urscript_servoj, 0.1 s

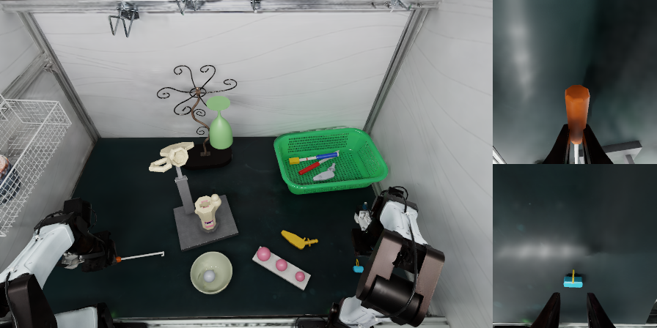R joints -28 86 53 -59 -1 -27, 205 -412 63, -2 2 -100, -3 -100 -2, 29. L joints 15 71 41 -55 10 -86, 193 328 58, 11 -15 -98, 98 18 8, 15. Camera -140 -65 878, 65 0 -76, -1 -100 0
servoj([-0.4914, 1.4927, 0.9234, -1.0244, -0.0165, -0.4702]) # right
rq_move(176) # right
servoj([0.2563, 1.2449, 0.7123, -0.9663, 0.1673, -1.4932]) # left
rq_move(212) # left

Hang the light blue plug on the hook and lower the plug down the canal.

servoj([-0.4994, 1.4416, 0.8863, -1.0213, -0.0069, -0.4919]) # right
rq_move(177) # right
rq_move(255) # left
